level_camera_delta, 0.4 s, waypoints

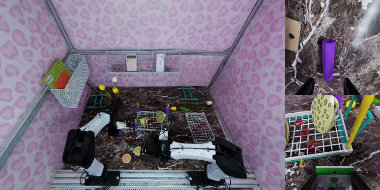R 115 777 297, 14 61 78, 98 4 -22, 49. L -203 832 346, 0 100 0, 26 0 -97, 43. Camera 886, -1 77 63, 100 1 0

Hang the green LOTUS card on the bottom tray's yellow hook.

R447513504523490496495 L500500500500500500501
